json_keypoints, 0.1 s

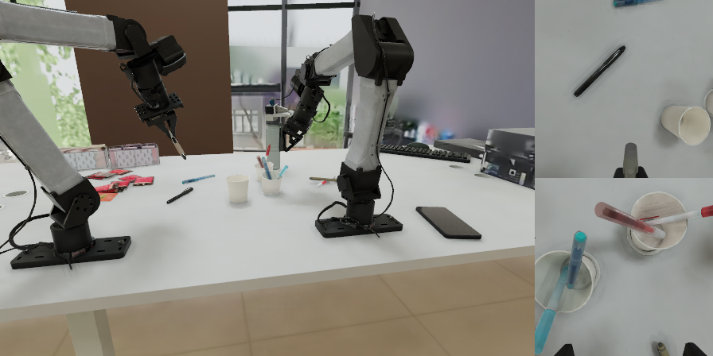R 310 -218 148, 33 29 -90, 85 -51 15, 69. L 206 130 209, 45 -18 -87, 23 -92 31, 8. Camera -580 22 329, 94 -18 -31, -18 -98 0
{"right": {"points": [270.7, -252.5, 256.3, 272.6, -195.4, 141.8, 348.2, -240.7, 155.1]}, "left": {"points": [151.5, 151.2, 313.4, 209.1, 116.6, 213.0, 202.5, 142.5, 204.2]}}

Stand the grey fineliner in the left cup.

{"right": {"points": [283.1, -276.2, 258.3, 268.2, -229.2, 141.2, 345.4, -260.3, 148.7]}, "left": {"points": [151.4, 151.2, 313.3, 208.0, 120.4, 211.5, 203.3, 138.8, 205.3]}}
